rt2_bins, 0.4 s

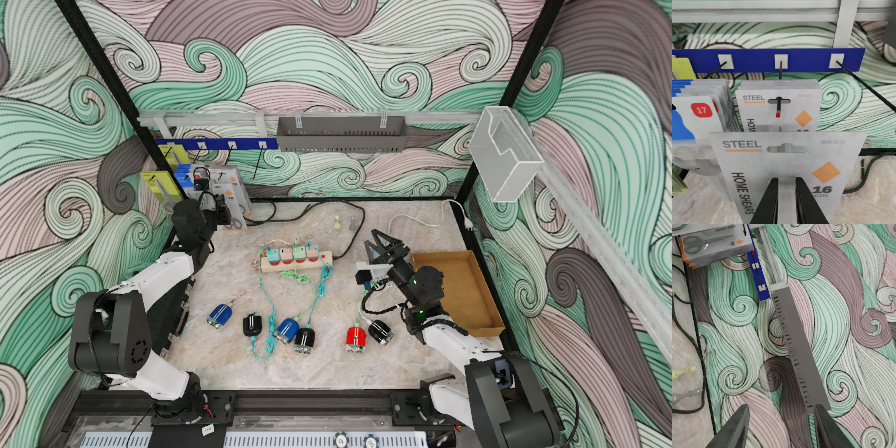R 342 -157 278, 79 58 18, 0 -29 96, 46. L 509 293 266, 99 0 -16, 0 -100 -1, 12. Camera -108 -69 883, 64 1 -77, 0 -100 -1

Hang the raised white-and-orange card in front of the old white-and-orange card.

0 128 128 128 128 128 128 133 139 131 129 127 127 129 239
